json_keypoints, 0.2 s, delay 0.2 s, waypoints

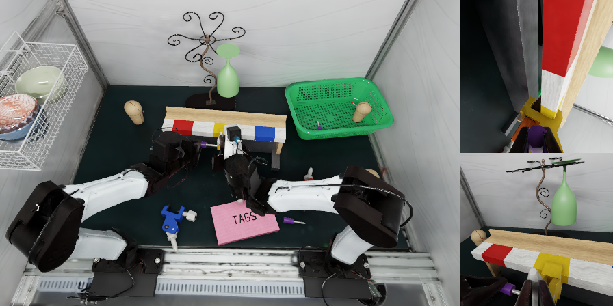R 305 28 227, 95 30 -10, 29 -95 -12, 8. L 336 113 151, 78 -41 -47, 50 -5 86, 15. Camera -153 -1 861, 54 1 -84, 2 -100 0
{"right": {"points": [190.7, -7.7, 239.0, 300.6, 41.3, 228.2, 308.5, 15.0, 225.0]}, "left": {"points": [242.9, 161.9, 207.5, 345.1, 111.6, 165.9, 327.5, 113.5, 135.4]}}

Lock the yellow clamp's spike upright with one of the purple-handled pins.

{"right": {"points": [193.9, -9.2, 226.5, 303.6, 38.8, 210.1, 311.4, 12.2, 208.1]}, "left": {"points": [243.1, 161.0, 209.5, 341.1, 111.7, 159.9, 330.9, 112.8, 142.7]}}
